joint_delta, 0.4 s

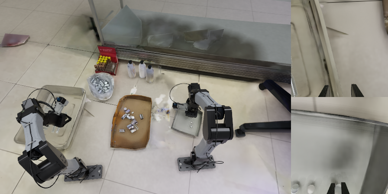R joints -4 96 58 -50 0 -75, 285 -329 43, 4 -1 -100, 95 -32 4, 9. L joints 32 79 65 -65 28 52, 266 380 165, 38 -32 -87, -42 -89 14, 29. Camera -143 -40 989, 52 -2 -85, -8 -100 -2

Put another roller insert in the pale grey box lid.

R506499522456495482518 L500500500500500500499
